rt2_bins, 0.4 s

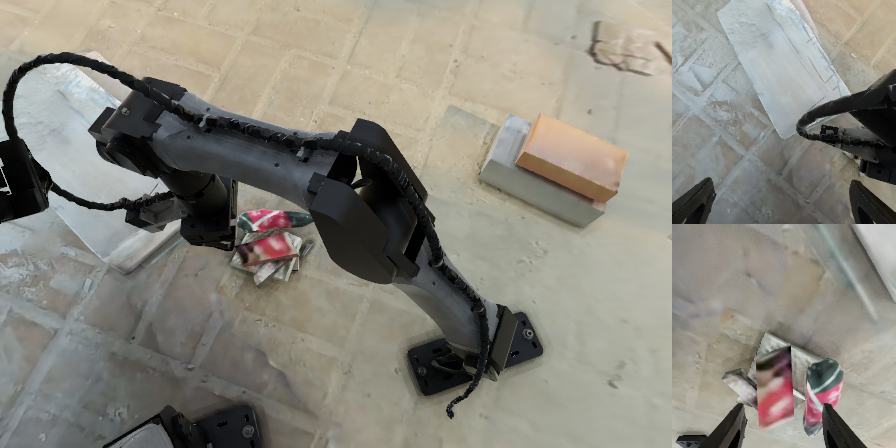R 275 84 90, -12 -9 -99, 97 -23 -9, 54. L 275 265 318, 51 1 -86, 2 -100 0, 93. Camera -2 15 697, 36 -13 -92, -31 -95 2

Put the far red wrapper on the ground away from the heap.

0 126 126 122 124 132 129 109 128 128 128 128 128 128 0
